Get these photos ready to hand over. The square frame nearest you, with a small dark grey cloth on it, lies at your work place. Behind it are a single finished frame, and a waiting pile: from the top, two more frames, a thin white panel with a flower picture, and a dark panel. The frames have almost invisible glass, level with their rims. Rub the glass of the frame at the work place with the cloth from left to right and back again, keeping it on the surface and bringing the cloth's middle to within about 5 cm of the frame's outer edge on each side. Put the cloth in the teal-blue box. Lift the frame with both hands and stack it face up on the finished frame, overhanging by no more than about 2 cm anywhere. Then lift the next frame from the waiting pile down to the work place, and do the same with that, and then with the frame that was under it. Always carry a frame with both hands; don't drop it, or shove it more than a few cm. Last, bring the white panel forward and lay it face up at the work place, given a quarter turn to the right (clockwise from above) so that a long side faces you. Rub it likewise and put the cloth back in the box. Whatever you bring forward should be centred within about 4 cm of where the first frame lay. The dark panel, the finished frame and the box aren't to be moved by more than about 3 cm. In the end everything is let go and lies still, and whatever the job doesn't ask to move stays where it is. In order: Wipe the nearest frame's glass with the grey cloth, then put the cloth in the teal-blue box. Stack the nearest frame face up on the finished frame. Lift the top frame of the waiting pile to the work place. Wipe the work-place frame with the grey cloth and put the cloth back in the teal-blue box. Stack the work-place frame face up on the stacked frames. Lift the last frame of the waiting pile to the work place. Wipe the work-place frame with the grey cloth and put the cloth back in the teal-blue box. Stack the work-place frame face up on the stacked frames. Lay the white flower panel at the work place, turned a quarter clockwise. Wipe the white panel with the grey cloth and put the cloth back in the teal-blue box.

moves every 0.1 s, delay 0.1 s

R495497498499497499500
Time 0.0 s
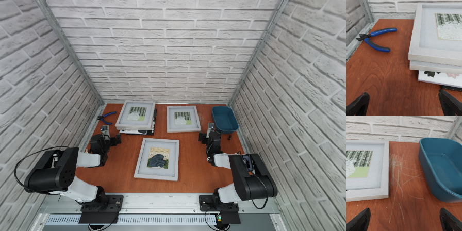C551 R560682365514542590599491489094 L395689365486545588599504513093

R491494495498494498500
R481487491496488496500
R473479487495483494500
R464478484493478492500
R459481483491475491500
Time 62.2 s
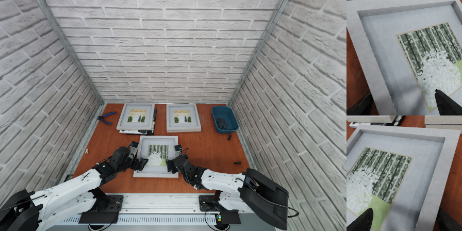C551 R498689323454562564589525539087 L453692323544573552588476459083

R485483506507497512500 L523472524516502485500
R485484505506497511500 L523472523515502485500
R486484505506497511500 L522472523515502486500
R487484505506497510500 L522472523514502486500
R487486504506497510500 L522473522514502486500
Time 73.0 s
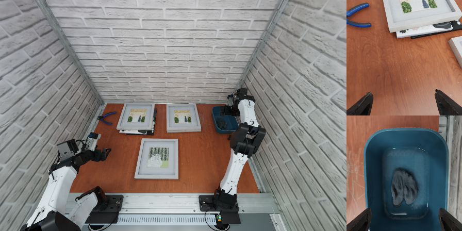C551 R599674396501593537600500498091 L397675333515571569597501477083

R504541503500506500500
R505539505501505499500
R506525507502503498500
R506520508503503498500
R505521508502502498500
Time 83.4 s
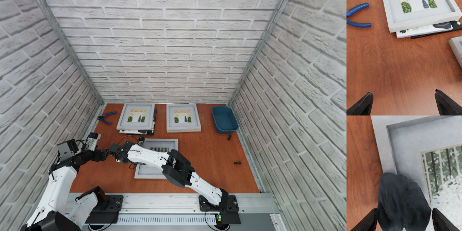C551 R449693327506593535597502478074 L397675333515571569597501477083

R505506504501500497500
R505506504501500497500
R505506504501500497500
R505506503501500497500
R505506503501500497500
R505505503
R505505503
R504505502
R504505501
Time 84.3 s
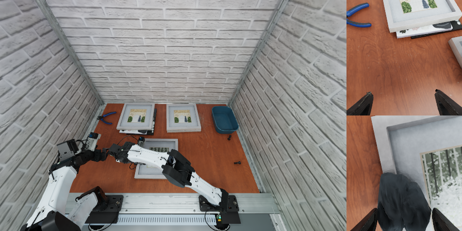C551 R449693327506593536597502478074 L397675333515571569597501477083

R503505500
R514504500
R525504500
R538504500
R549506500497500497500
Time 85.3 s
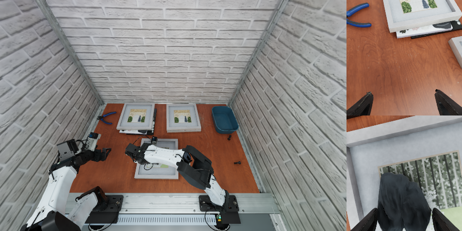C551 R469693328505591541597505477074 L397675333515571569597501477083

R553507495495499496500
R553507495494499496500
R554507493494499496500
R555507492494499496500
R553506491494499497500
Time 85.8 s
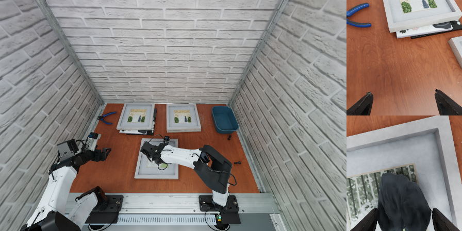C551 R488693329505591542597505477074 L397675333515571569597501477083

R549506490493499497500
R544506490493498497500
R529505489493498498500
R518505488492498498500
R496504488492498499500
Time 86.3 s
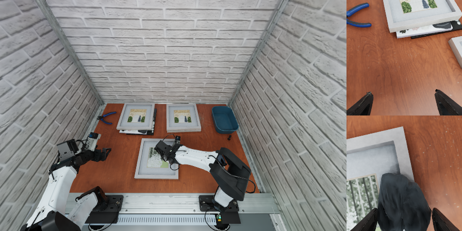C551 R503693330508590543597503476074 L397675333515571569597501477083

R483504488492498499500
R468503488492499500500
R457503488493499501500
R448504487493498503500
R461504485493498504500
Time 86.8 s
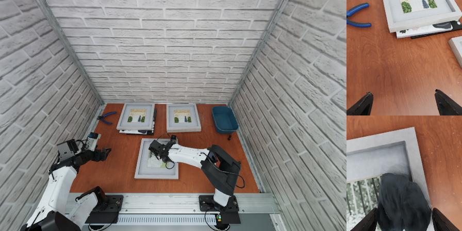C551 R496693331512590542597498476074 L397675333515571569597501477083

R462504485493499504500
R460504485492499504500
R449503485492499504500
R458504484493498504500
R461504483492499504500
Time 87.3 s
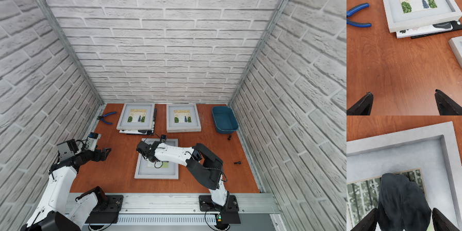C551 R481693332511590543597499476074 L397675333515571569597501477083

R460503484492499503500
R451503485492499503500
R461504483493498503500
R464503482493499503500
R462503483492499502500
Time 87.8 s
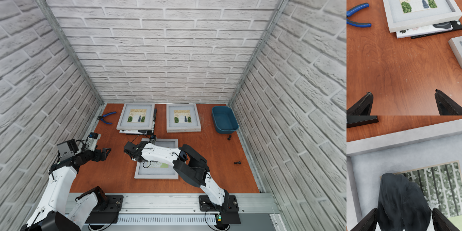C551 R467693332510590543597500477074 L397675333515571569597501477083

R451502484492499503500
R462503483493498503500
R470503481492499501500
R470503482492500501500
R473503484492499502500
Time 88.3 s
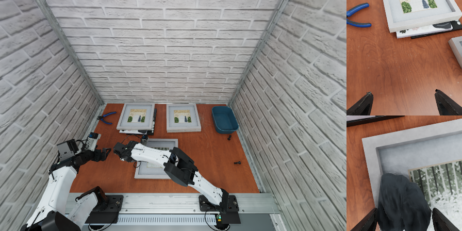C551 R453693333510590543597500477074 L397675333515571569597501477083

R485503482492499502500
R496491482492499502500
R496477483493499502500
R509471489493499502500
R520467497495498502500
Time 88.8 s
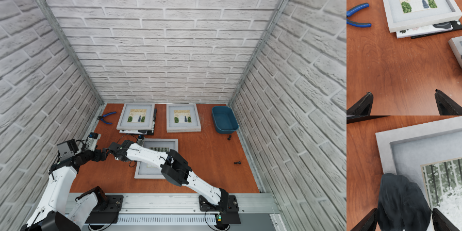C551 R449693331510591540597499477074 L397675333515571569597501477083

R525467501496498503500
R528463508497498505500
R528464516499498508500
R530466519500497509500
R516466514501497510500
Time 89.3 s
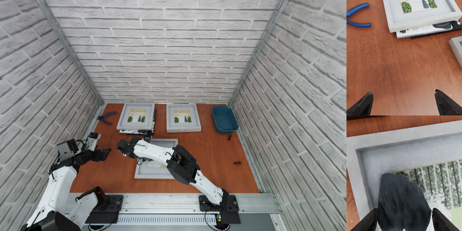C551 R464692333517592535597491478074 L397675333515571569597501477083

R512466515502496511500
R514468517502495511500
R523470516501495510500
R515468514501496510500
R515467518502496511500
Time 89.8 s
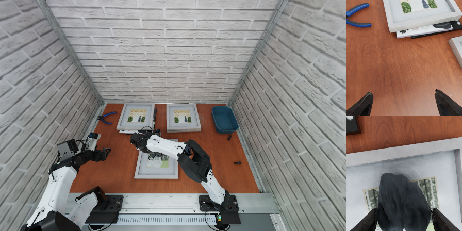C551 R477690338516593534597491479074 L397675333515571569597501477083

R517469517503495510500
R524471517502495509500
R515470514502495509500
R515469518503496510500
R518470518503495510500
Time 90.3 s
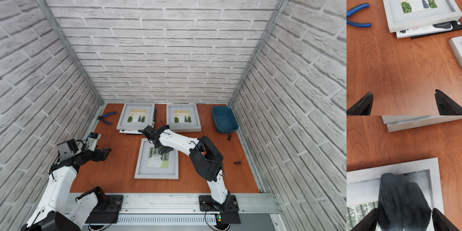C551 R490688345515593534598491480074 L397675333515571569597501477083

R524471517503494509500
R515471515503495509500
R516471517504495509500
R517472519504494509500
R524473518504494509500
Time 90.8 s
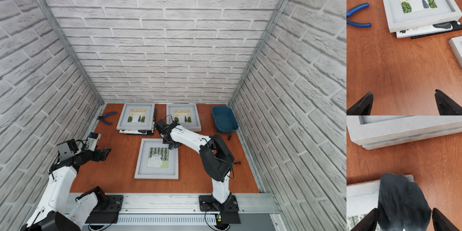C551 R503687350514593533598492482074 L397675333515571569597501477083

R516471517504495509500
R516470518505495509500
R517471520505494509500
R523472520505493509500
R517472517506494508500
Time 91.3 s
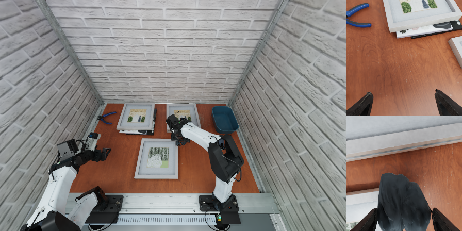C551 R516686356512594531598492484074 L397675333515571569597501477083

R517471519506494508500
R517471520506493508500
R520471522506493508500
R517471519507494508500
R512470517508494507500
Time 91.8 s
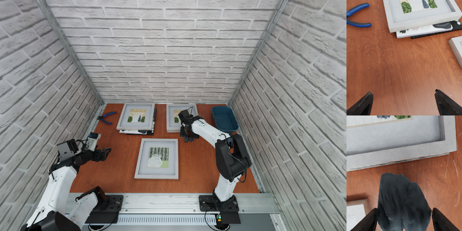C551 R530685361511595530599493485074 L397675333515571569597501477083

R507470516508493507500
R505471515508493507500
R505471515508494508500
R503470515508496507500
R499470514508496507500
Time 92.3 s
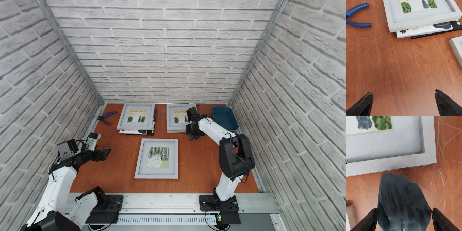C551 R538685364510595530599493488074 L397675333515571569597501477083

R497470513508496507500
R497469514509496507500
R497469515509496507500
R498469516509497507500
R495468515509497507500
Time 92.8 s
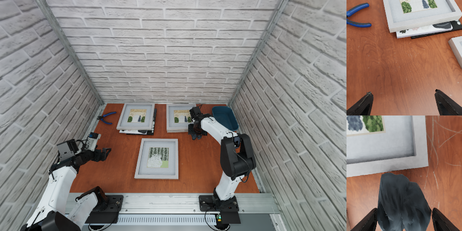C551 R541685365510595529599493490074 L397675333515571569597501477083

R492468515509497507500
R490469514509497507500
R489470513509497507500
R490471512509498507500
R490471512509498507500
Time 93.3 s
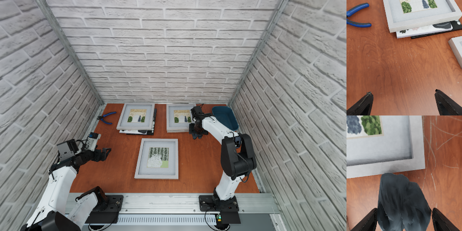C551 R542684366509595529599494491074 L397675333515571569597501477083

R492472511509498506500
R494477509507499505500
R497487505504499503500
R499498502
R500504499
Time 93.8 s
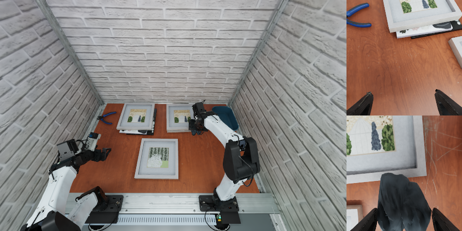C551 R540676369502593537600501492074 L397675333515571569597501477083

R500504499
R501504499
R501504499
R501504499
R501504499
R501504499
R501504499
R500504499
R500504499
R500504499
R500504499
R500504499
R501504499
R500503499
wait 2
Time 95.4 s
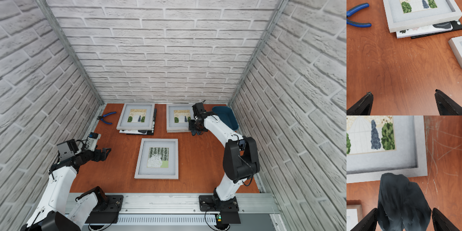C551 R540677369502593537600501492074 L397675333515571569597501477083

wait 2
R510499504
R519498508
R530497514500499499500
R536494519
R535490522502496501500
R534487522502494501500
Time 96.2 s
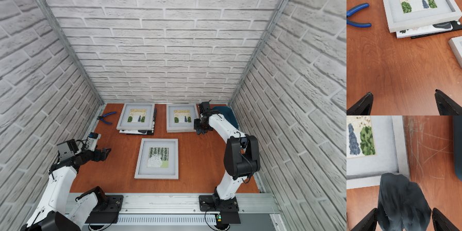C551 R551679372505593535599499490074 L397675333515571569597501477083

R534488521502493501500
R533489520501493501500
R522492514500493501500
R522492514500493502500
R525491515500493502500
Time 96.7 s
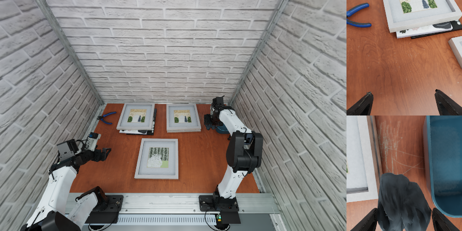C551 R568677380505593537600498491074 L397675333515571569597501477083

R530490519500494502500
R524491514500495502500
R524492512500495502500
R525492512500494502500
R529491517500494502500
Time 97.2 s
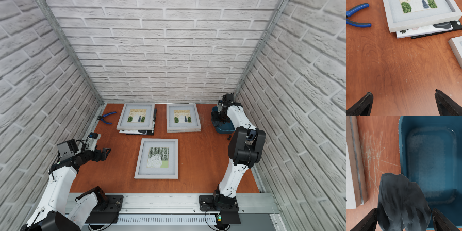C551 R580675386504593537600498494074 L397675333515571569597501477083

R523492513500495502500
R524493511500495502500
R525494511499494502500
R525494514500494502500
R521506512499495503500
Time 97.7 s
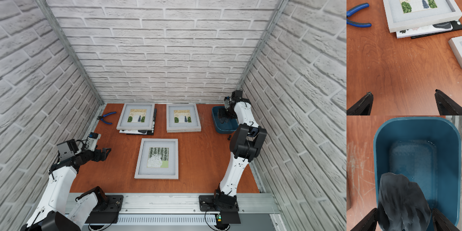C551 R594674393504593538600497496074 L397675333515571569597501477083

R516519506498495503500
R505532503498496503500
R498536503500496503500
R495534504502497503500
R496521506503497502500
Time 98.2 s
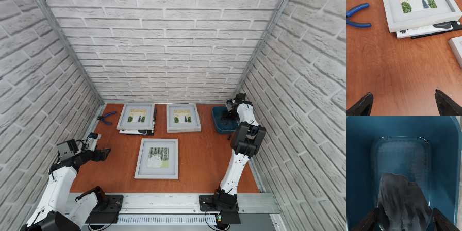C551 R601685393502594534600498498074 L397675333515571569597501477083

R497514510505497502500
R497512510505498501500
R496515507503498502500
R496514505502498502500
R497512505502498502500
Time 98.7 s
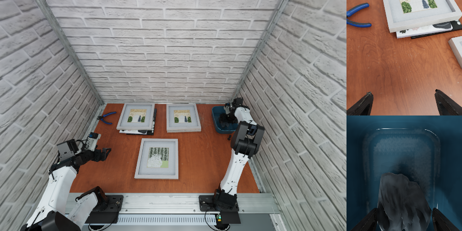C551 R601692394502594535600498499074 L397675333515571569597501477083

R496507504502498502500
R496507504502498502500
R495508504501498502500
R495510503501498503500
R495512502501498503500
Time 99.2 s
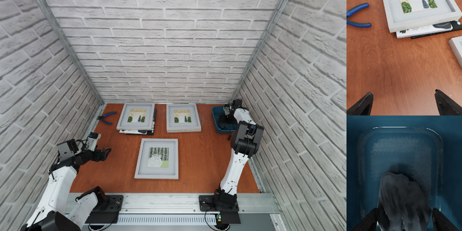C551 R601695395503593536600498499074 L397675333515571569597501477083

R496510501501498503500
R495506502501498503500
R495502503501498502500
R494502503501498503514
R495502502500498503513
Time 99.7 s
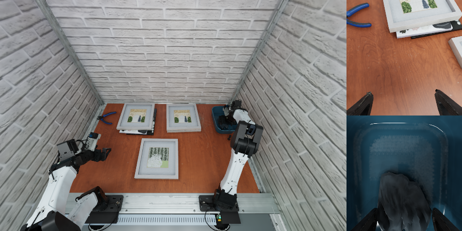C551 R601697395502593536600498499076 L397675333515571569597501477083

R495502502500498503508
R495502501
R497500501
R499497501
R500497501
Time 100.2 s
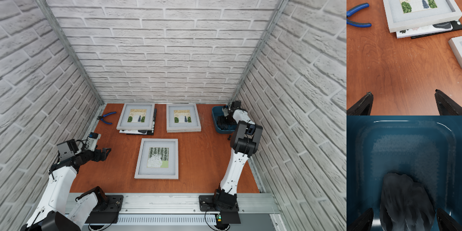C551 R600699395500593536600500501086 L397675333515571569597501477083

R500497501
hold
hold
hold
hold
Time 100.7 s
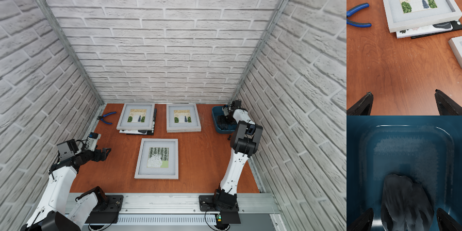C551 R600698395499593537600500501086 L397675333515571569597501477083

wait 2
R500490500
R500480500
R500466499
R500457498
R499456496
